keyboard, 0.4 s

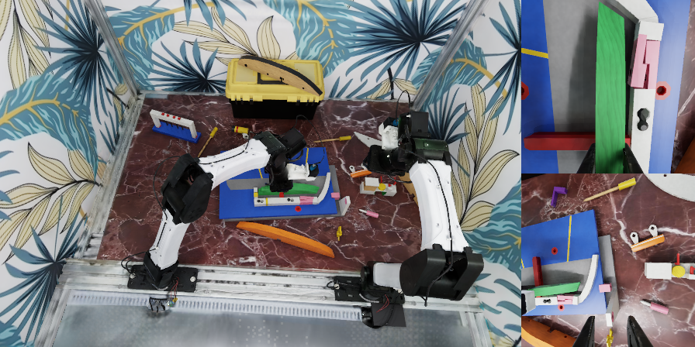R 316 754 466, -19 88 44, 97 25 -8, 26. L 83 895 463, 26 97 0, 4 -1 -100, 20. Camera 979, 1 87 50, 100 -1 0

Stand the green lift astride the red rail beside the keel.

R> x1 L> d1 f9 s12 x20
